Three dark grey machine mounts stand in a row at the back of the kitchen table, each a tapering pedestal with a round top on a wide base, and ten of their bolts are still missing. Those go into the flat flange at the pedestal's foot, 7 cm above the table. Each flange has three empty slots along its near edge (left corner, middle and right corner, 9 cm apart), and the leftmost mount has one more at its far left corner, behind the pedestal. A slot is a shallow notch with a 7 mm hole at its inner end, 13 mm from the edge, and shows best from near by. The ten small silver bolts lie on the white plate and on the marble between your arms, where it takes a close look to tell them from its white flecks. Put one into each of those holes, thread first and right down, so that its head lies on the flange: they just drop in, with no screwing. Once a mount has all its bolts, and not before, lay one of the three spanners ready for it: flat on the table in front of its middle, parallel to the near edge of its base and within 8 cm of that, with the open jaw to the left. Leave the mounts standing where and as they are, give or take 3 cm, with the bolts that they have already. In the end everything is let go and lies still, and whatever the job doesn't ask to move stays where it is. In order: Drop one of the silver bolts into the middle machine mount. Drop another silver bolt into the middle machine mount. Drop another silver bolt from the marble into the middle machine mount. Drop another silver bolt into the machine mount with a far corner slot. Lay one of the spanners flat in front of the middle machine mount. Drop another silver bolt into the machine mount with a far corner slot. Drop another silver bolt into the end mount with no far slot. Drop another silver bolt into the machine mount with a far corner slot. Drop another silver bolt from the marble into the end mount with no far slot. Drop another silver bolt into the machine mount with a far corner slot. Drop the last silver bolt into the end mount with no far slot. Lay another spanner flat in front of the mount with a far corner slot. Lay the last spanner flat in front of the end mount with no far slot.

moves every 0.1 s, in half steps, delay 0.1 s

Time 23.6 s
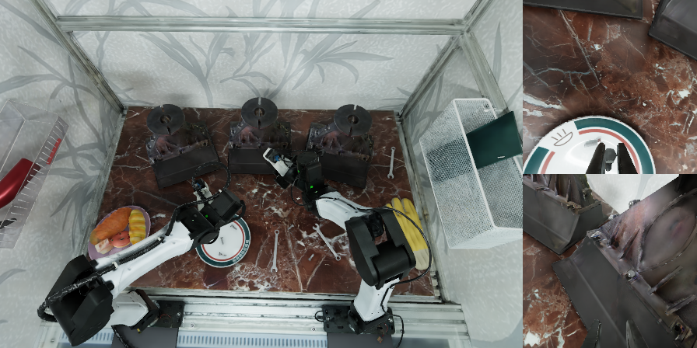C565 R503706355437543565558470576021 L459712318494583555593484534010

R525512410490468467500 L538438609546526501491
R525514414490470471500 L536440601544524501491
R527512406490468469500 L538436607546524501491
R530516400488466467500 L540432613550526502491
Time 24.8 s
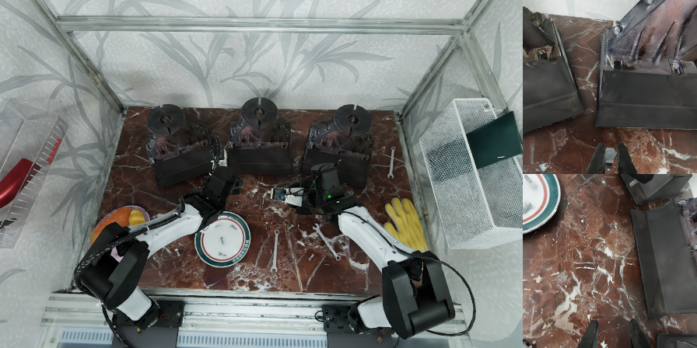C565 R514709325441571538509459591025 L467710351508556582599491497010

R539528389485468465500 L538428585550530496491
R538528399486472469500 L534426575547526494491
R542528395485470465500 L531430573546526496491
R543530389485468463500 L533426573550528496491
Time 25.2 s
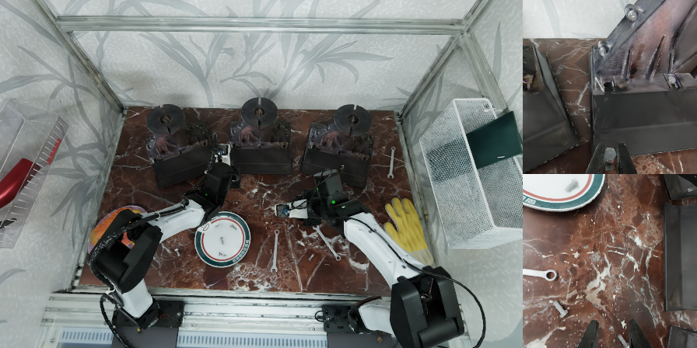C565 R518710316446579529493461592025 L468711359516547587599494485010

R536528402484474467500 L529424564547524494491
R538530395485470465500 L525426562548526496491
R542532391485468461500 L526424560550528496491
R547536381483462455500 L524424558554530496491
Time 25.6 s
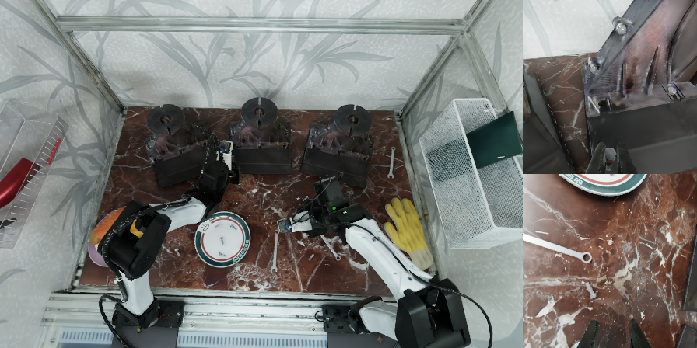C565 R522713306455587521475465590025 L470712366523538590597499475010

R549534381484460453500 L520430552554530498491
R543528407485470463500 L519424538546524496491
R545528413485472463500 L520420532542522495491
R544528417485474463500 L518418527539518493491
